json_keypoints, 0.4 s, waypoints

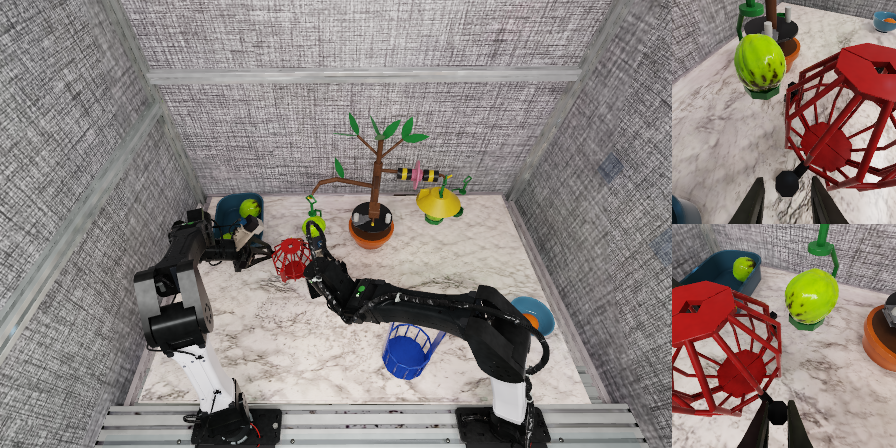R 340 122 159, 79 33 -51, 39 -92 0, 14. L 398 268 152, 32 -82 -48, -92 -38 4, 32. Camera -123 70 887, 64 0 -77, 0 -100 -1
{"right": {"points": [244.5, 81.8, 220.2, 333.1, 137.2, 158.9, 346.0, 106.3, 158.8]}, "left": {"points": [359.9, 365.7, 209.8, 373.9, 257.9, 152.7, 422.0, 278.0, 150.5]}}

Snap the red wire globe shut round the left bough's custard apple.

{"right": {"points": [244.4, 82.2, 220.5, 335.5, 131.4, 159.1, 343.2, 113.0, 159.0]}, "left": {"points": [360.4, 363.5, 217.8, 376.0, 256.9, 159.0, 423.7, 276.7, 158.4]}}
